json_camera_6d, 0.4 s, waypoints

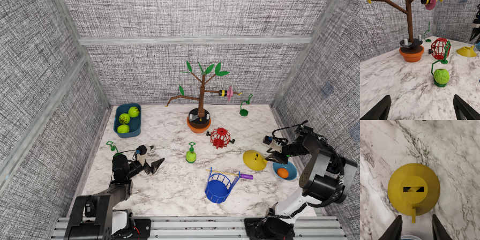R 455 180 893, -42 35 84, 46 -71 53, 41. L -111 161 829, 74 -43 52, 67 57 -48, 83. Camera 887, -1 -64 -77
{"right": {"position": [0.455, 0.180, 0.893], "rotation": [-0.781, -0.609, -0.142, 0.461, -0.714, 0.526], "gripper": 0.041}, "left": {"position": [-0.111, 0.161, 0.829], "rotation": [0.088, -0.701, -0.707, 0.668, 0.568, -0.480], "gripper": 0.083}}

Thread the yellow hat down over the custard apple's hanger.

{"right": {"position": [0.453, 0.189, 0.895], "rotation": [-0.773, -0.619, -0.137, 0.462, -0.698, 0.548], "gripper": 0.041}, "left": {"position": [-0.111, 0.161, 0.829], "rotation": [0.088, -0.701, -0.707, 0.668, 0.568, -0.480], "gripper": 0.082}}
